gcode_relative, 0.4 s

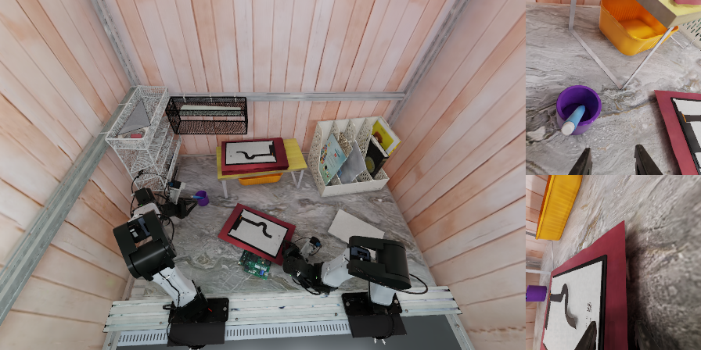R 221 -27 23, 86 24 -45, -27 -55 -79, 30. L 385 371 108, 61 -62 -50, -51 -79 34, 34. Camera -104 103 896, 62 -4 -78, -4 -100 2

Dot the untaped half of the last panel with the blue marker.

T2 G91 G1 X6.9 Y6.9 Z-5.8 A0.8 B-1.5 C0.3 S34.5
